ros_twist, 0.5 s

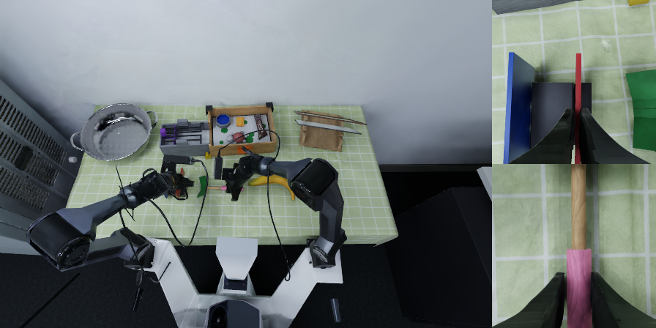R 233 17 16, 2 34 -94, 100 -3 1, 17. L 236 195 85, 46 -5 -89, -11 -99 0, 4. Camera -142 -29 938, 46 -2 -89, 0 -100 2

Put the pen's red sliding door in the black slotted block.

right_twist: {linear: {x: -0.002, y: 0.000, z: 0.003}, angular: {x: 0.00, y: 0.00, z: 0.00}}
right_gripper: {position: 0.036}
left_twist: {linear: {x: 0.000, y: 0.000, z: 0.000}, angular: {x: 0.00, y: 0.00, z: 0.00}}
left_gripper: {position: 0.000}
